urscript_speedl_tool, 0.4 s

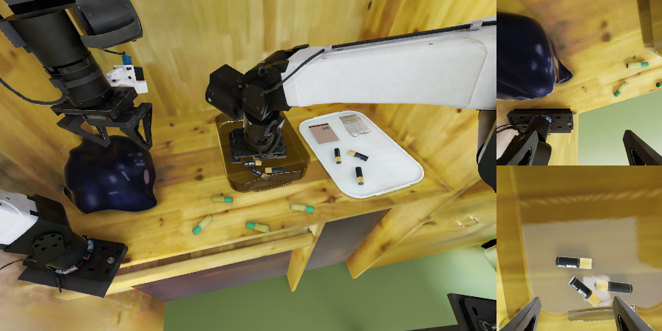R -9 371 353, -9 93 36, 99 5 12, 71. L -241 238 280, 0 100 -1, 98 0 -17, 85. Camera 439, -6 75 66, 100 7 0

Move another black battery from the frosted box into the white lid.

speedl(in_tool([0.000, -0.004, 0.023, -0.02, 0.00, 0.03]), a=5) # right
rq_move(61) # right
speedl(in_tool([0.000, 0.000, 0.000, 0.00, 0.00, 0.00]), a=5) # left
rq_move(25) # left
